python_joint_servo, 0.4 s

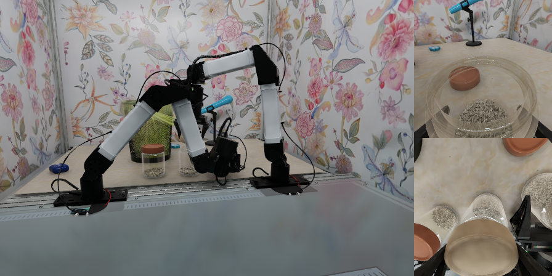R joints 58 97 85 -70 0 78, 178 -21 141, 6 11 -99, -34 -93 -12, 84. L joints -88 132 61 53 -70 -17, 172 -148 48, 95 -30 -12, -30 -95 -2, 86. Camera -796 123 331, 96 -20 -19, -21 -98 0
right.servo_j([1.007, 1.695, 1.478, -1.228, 0.002, 1.364])
right.gripper.move(0.084)
left.servo_j([-1.542, 2.309, 1.066, 0.924, -1.219, -0.289])
left.gripper.move(0.086)

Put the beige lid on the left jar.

right.servo_j([1.016, 1.690, 1.474, -1.218, 0.001, 1.371])
right.gripper.move(0.068)
left.gripper.move(0.071)
